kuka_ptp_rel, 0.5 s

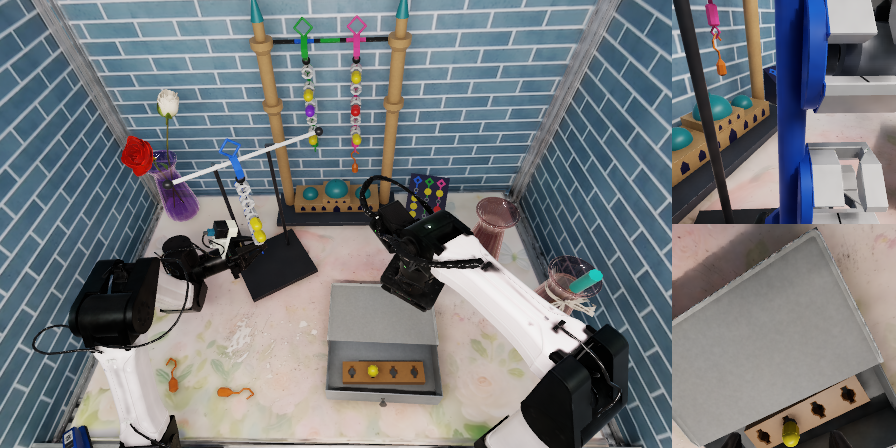R joints 32 91 87 -77 7 64, 275 -162 196, 18 -3 -98, -54 -84 -7, 43. L joints 3 121 51 69 64 2, 452 175 144, 47 -88 -1, -88 -47 -1, 20. Camera -89 -39 847, 65 3 -76, 1 -100 -3

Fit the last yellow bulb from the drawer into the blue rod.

R: PTP_REL {A1 9.27, A2 -0.32, A3 -3.90, A4 1.44, A5 -3.62, A6 17.03}
R: GRIP(41.9)
L: GRIP(8.2)
